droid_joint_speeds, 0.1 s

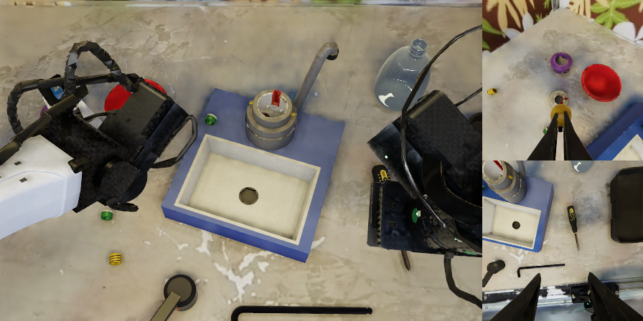R joints 39 67 69 -77 14 43, 198 -189 198, 34 -3 -94, -9 -100 0, 65. L joints -36 92 61 -43 -44 -68, 335 209 119, 57 43 -70, 61 -79 1, 8. Camera 4 0 696, 48 0 -88, 0 -100 0

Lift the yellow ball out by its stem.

[0.00, 0.00, 0.00, 0.00, 0.00, 0.00, 0.30, 0.00, 0.00, 0.01, 0.00, 0.00, 0.00, 1.00]
